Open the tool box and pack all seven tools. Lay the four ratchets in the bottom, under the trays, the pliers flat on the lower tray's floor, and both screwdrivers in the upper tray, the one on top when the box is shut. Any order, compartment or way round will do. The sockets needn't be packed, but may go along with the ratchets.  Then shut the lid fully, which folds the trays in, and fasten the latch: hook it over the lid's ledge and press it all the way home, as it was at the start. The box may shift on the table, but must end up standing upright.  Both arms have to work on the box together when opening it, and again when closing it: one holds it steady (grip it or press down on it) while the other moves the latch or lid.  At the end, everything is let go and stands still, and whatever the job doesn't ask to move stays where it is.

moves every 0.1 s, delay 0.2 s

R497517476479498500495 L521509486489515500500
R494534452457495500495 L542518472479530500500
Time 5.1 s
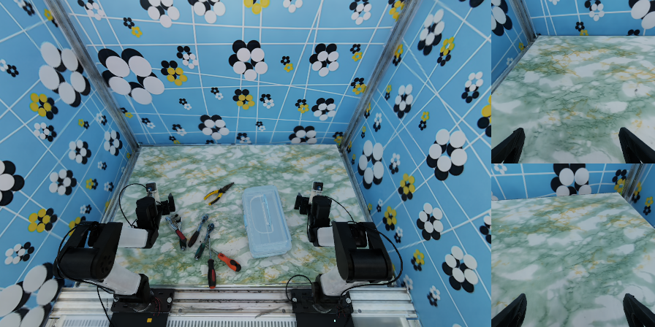C552 R566711373512545589599501486094 L403709372482541589598507517094

R491499456457494500489 L557490470485539500492
R490463467463493500491 L563465474495543501492
R492440472467495500486 L568463475500544501491
R495435469467498500490 L573469477501545501495
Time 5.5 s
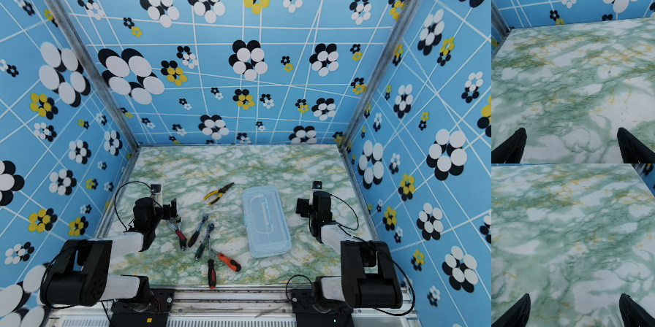C552 R564706367508567574600498490082 L414706366506550587599506489087

R483446466467498500484 L577489473498546502493
R469453464469498501489 L579501469497546502495
R453477454467496500486 L579504466497546501493
R447493446466497499491 L579504466498546501495
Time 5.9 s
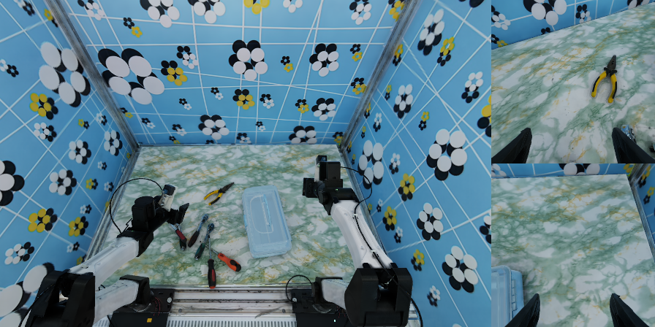C552 R561680367505577564600498494065 L433700359537550578588506454079

R446504441466497498486 L577503467498545500493
R447504442467498497490 L576502467498545500495
R448499452472497496487 L574502469498543499493
R448494459477496496491 L571501471498541499495
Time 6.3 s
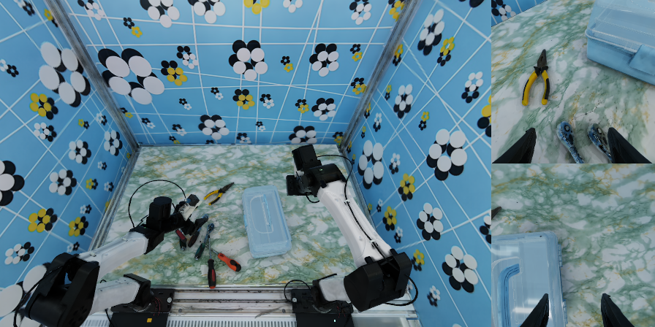C552 R539673357498591542600500506048 L456706349566556550559502419071

R457495470483496497491 L559499478499533498495
R467496478487497497495 L548496484500525498500
R485498484491500497500 L529493490501516498500
R496500488493501497500 L516492494501510498500
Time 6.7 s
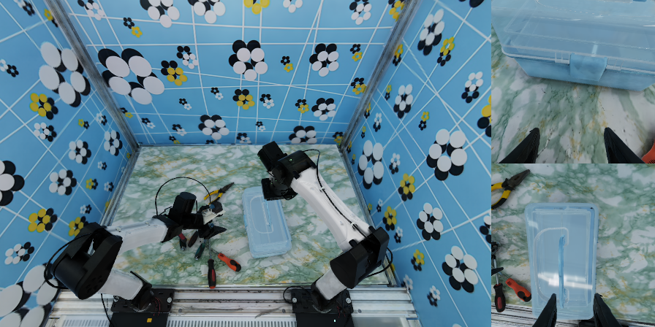C552 R520670348496597524599500515034 L476709341579559520526498404064

R504501489495502497500 L508492496501506498500
R504500491496501498500 L506493497500505498500
R503500493497501498500 L506493498500505498500
R503499494497500498500 L506492498500504497500
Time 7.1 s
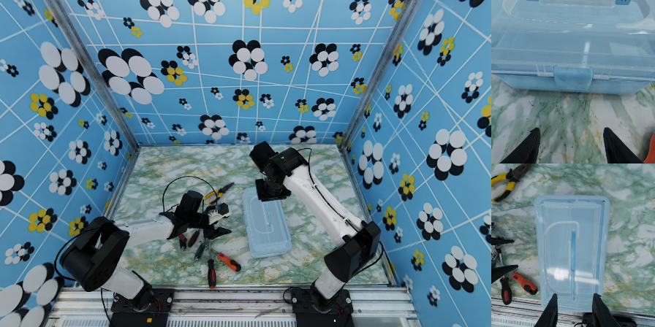C552 R517670347497598520599500515033 L480709340580559514519498402063

R502499495 L505493498501503498500
R501500497 L503497498
R500502498 L502498499
R500502499 L502498500
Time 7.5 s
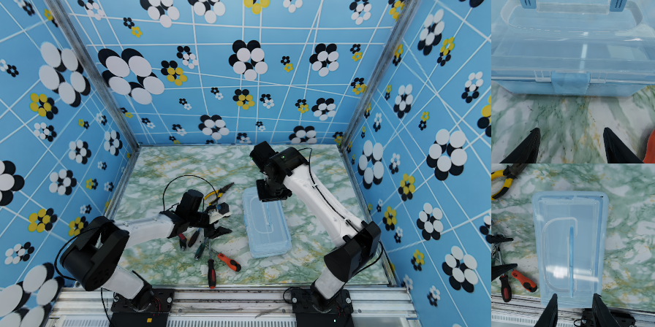C552 R517670345498598519599500515033 L482708339581557512516498401063

L501498500
hold
hold
hold
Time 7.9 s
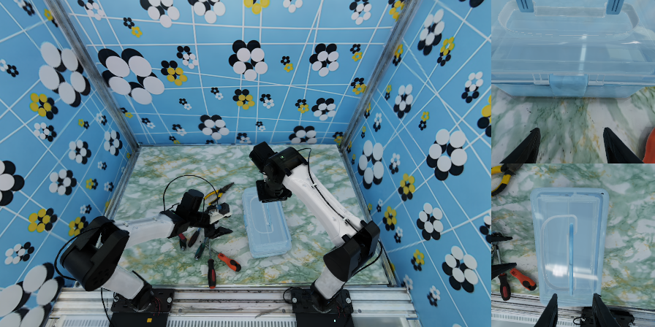C552 R517670345498598518599499515033 L482708339581557512515498401063

R498512501 L509506503500500501500
R497524501 L518513505499501502500
R495536501 L527520509499501503500
R494536503502501502500 L529522513500499504500
R493527506505502503500 L524517515502497503500
R493520507506502504500 L520512515503496502500
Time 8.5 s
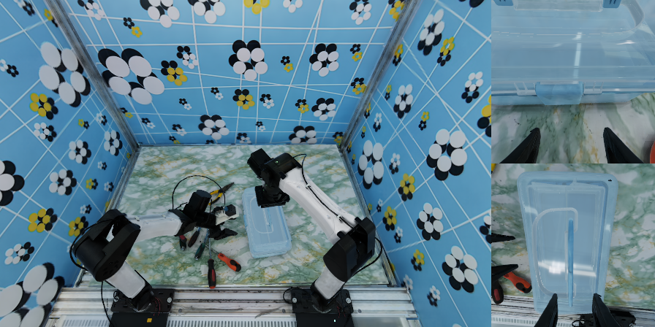C552 R517679344502599513599496515033 L488712339581559506510496401063

R494516507507501504500 L515508514503495501500
R496515506506501504500 L514507513502495501500
R498508505505500503500 L510504511502495501500
R498501505505500503500 L506501510502495500500
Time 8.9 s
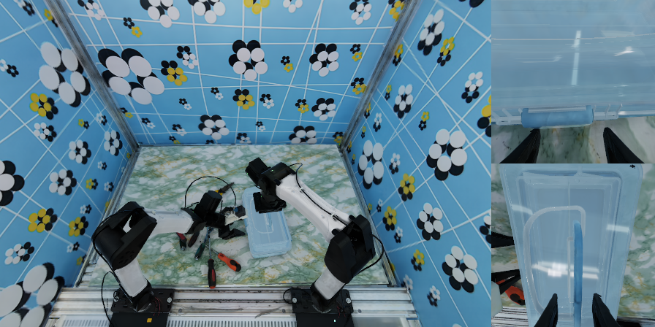C552 R516689344501599513599497514033 L495716340579561505509497400063

R498496505505500503500 L503501508502496500500
R500497503504500502500 L502501507501496500500
R501497501503500502467 L501501507502496500475
R502497500502500501467 L501501507502496500475
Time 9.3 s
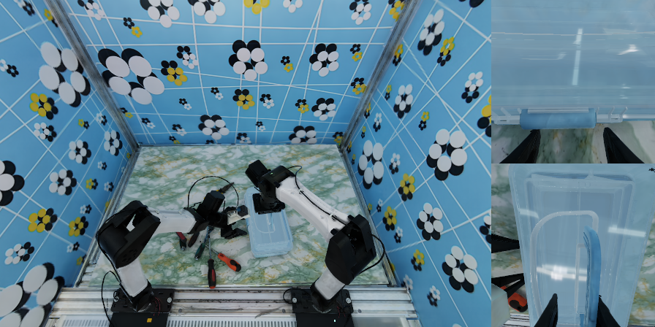C552 R515691345500599515599498514033 L496717341579561506510497401063

R501497501502500501487 L501501504501498500487
R493498501501500504500 L502500502
R493498501501500504500 L502500502
R493498502501500504500 L501499502
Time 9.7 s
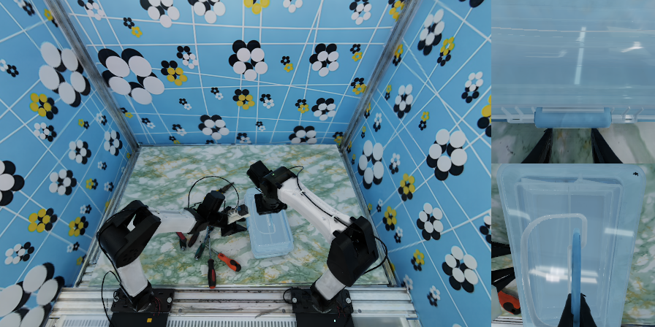C552 R518690345503599517599495513005 L496717342578562509513498401039

R493502502501500504496 L501498502
R493507502501500504496 L502497502
R494507502501499504496 L497496501501500498500
R493507502500499503496 L492494501501500497500
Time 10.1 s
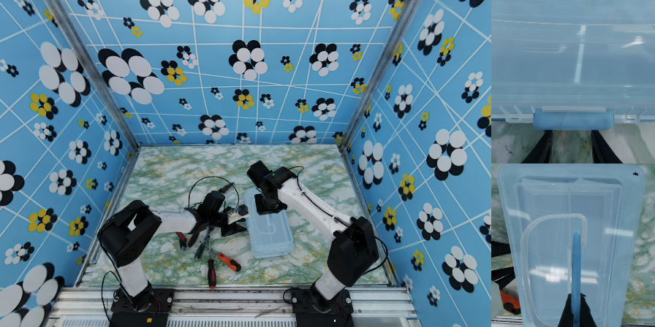C552 R518690345502598518599495513005 L496718342578562509513498401039

R493507501 L490492500502500491500
R493507501 L488490499503500484500
R493507501 L488488497503501478500
R495507501 L490487497503501475500
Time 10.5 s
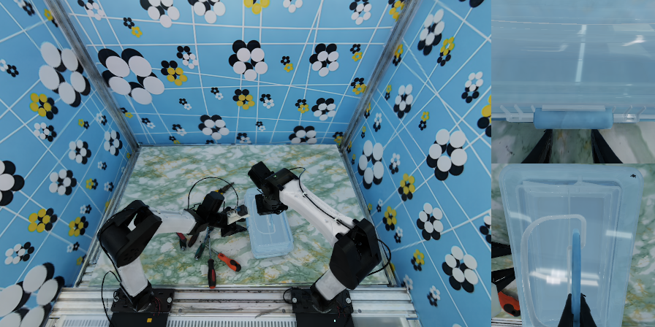C552 R518690345501598519599497513005 L496718342580559510513499401039

R498507501 L493487497503502473500
R500506500 L494489496503502473500
R500506500 L495489496502502480500
R500506500 L496486497502502486500
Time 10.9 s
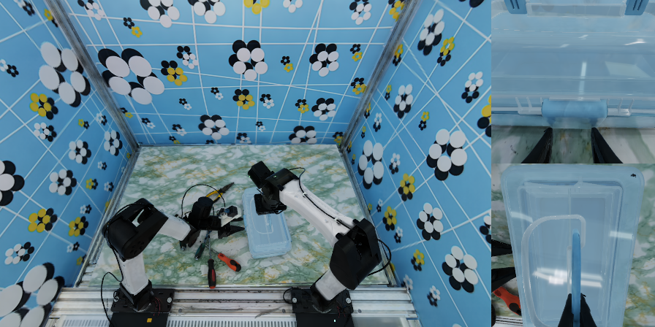C552 R516690345498598519599500514005 L494716342591539513515499401039

R500507500 L497485498502502492500
R500506500 L494494497500502496500
R500506500 L493501496
R500506500 L493503496
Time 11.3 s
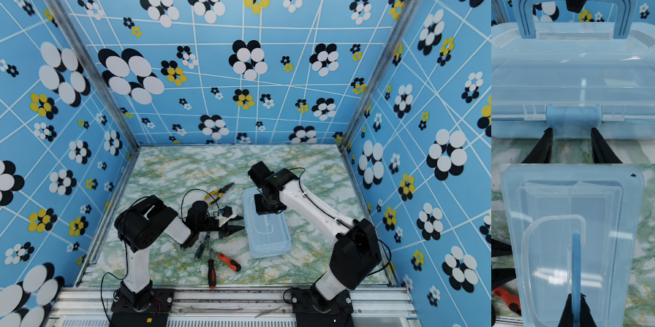C552 R516690345498598519599500514005 L495712343596525514514500401039

R500506500 L493506496497501501500
R500506500 L494507497497500502500
R500506500 L497506498498500502500
R500506500 L498505498
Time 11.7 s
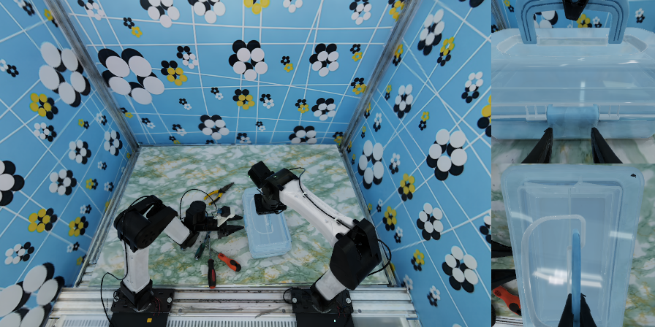C552 R516690345498598519599500514005 L494712342596523512513500401039

R500506500 L499504499
R500506500 L499504499
R500506500 L499503500
R500506500
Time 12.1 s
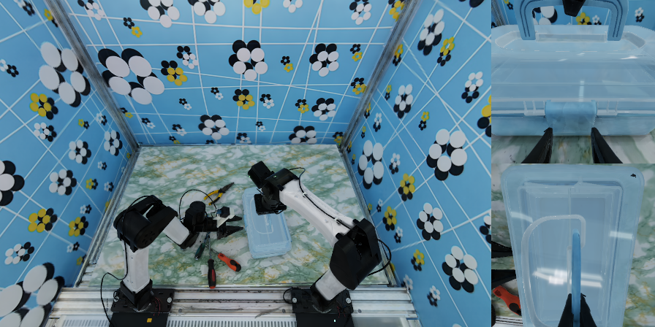C552 R516690345498598519599500514005 L493713342596524512513499401039

R500506500
R500506500
R500506500
R500506500
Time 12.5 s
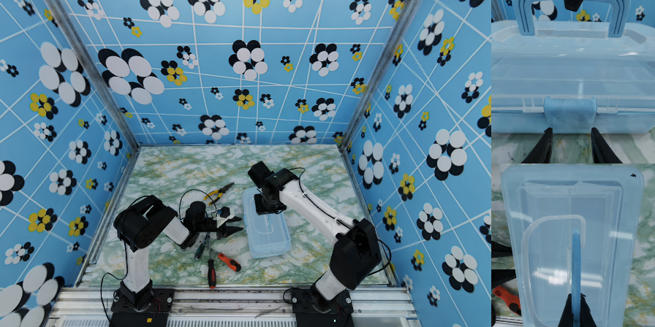C552 R516690345498598519599500514005 L493713342596525512513498401039

R500506500 L501500501499500509509
R500506500 L501501501498500518509
R500506500 L502499503498500525515
R500506500 L504497507499499528511
R500506500 L505508502497500527508
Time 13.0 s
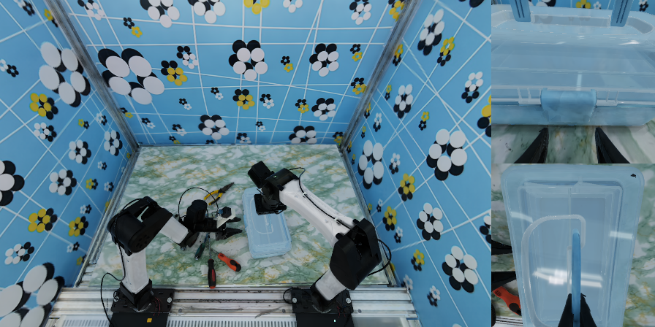C552 R516690345498598519599500514005 L492714342593534511513497401049

R500506500 L504518497495499524500
R500506500 L505519496496499519500
R500506500 L509513498498499513500
R500506500 L508506502500499508500
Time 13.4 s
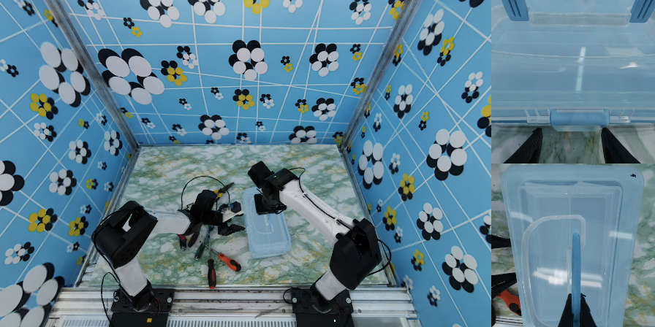C552 R516690345498598519599500514005 L494714343584553510513498401059

R500506500 L506504503500499505500
R500507500 L504501503501499503500
R500506500 L505499503
R500506500 L506497504502500501473
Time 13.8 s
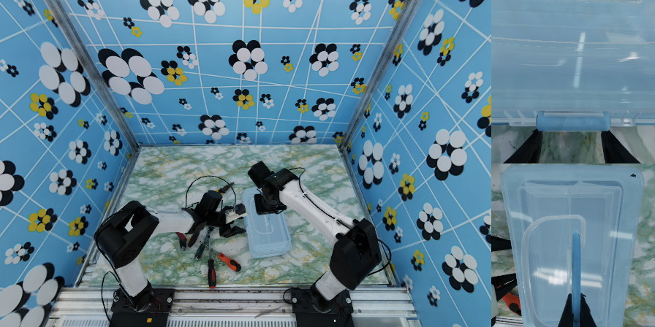C552 R516690345498598519599500514005 L495717342579560509514496401059

R500507500 L507496503502500501473
R500506500 L506496503502501500485
R500506500 L506496503502500500488
R500506500 L506496503502500500488
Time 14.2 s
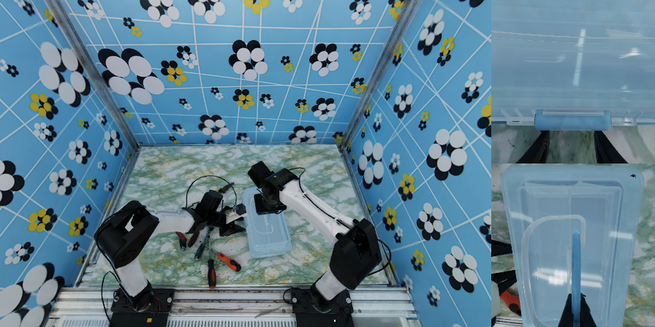C552 R516690345498598520599500513005 L495717342578561508514496401045

R500506500 L506496503502500499488
R500506500 L506496503
R500506500 L506496503
R500506500 L506496503
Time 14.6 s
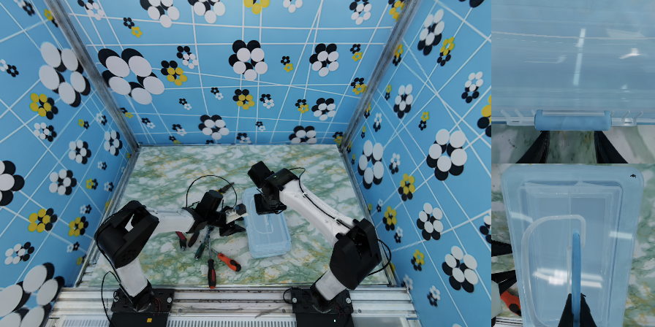C552 R516690345498598520599500513005 L495717342578562508513496401045

R500506500 L506496503
R500506500 L506496503
R500506500 L506497503
R500506500 L506497503
R500506500 L506496503
R500506500 L506496503502500499514
R500506500 L506497503502500499513
R500506500 L505497503502500499510
R500506500 L501498502
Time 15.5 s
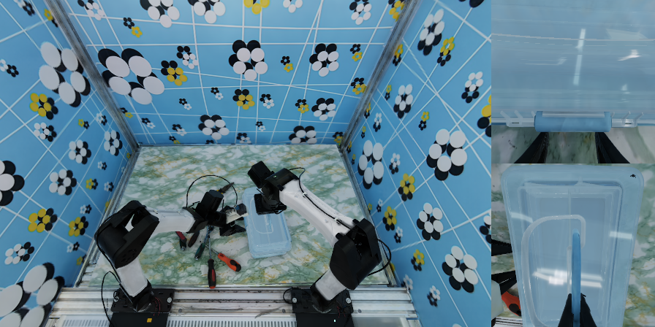C552 R516690345498598520599500513005 L495717342578562508513497401052

R500506500 L499499502
R500506500
R500506500
R500506500
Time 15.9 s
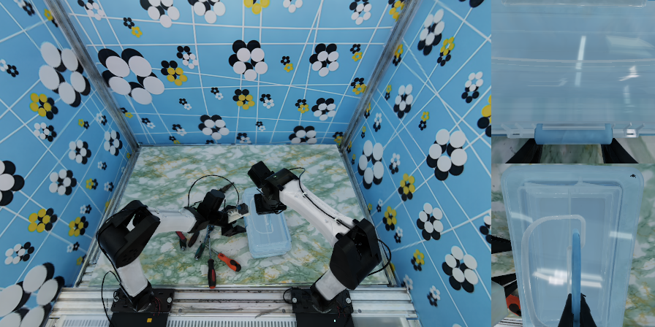C552 R516690345498598520599500513005 L497716343578561509513498401056

R500506500
R500506500
R500506500
R500506500
R500506500
R500506500
R500506500
R500506500
R500506500
R500506500
R500506500
R500506500
R500506500
R500506500
R500506500
R500506500
R500506500
R500506500 L500500499500500500477
R500506500 L500500499500500500477
R500506500 L500499499500500500488
